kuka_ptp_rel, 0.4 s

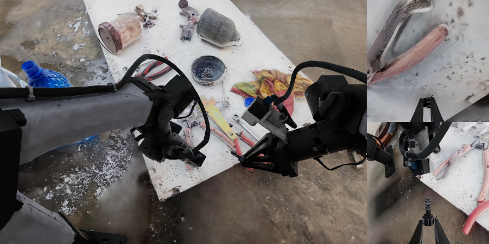R joints 4 87 52 -63 -50 -56, 205 -106 116, -14 76 -64, 79 -30 -53, 13. L joints -33 102 59 -49 0 80, 245 94 15, -2 1 -100, -92 39 2, 8. Camera 54 -7 562, 46 10 -88, 11 -99 -5

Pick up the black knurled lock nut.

R: GRIP(0.0)
L: PTP_REL {A1 0.07, A2 0.10, A3 -0.01, A4 -0.03, A5 0.03, A6 0.08}
L: GRIP(5.3)
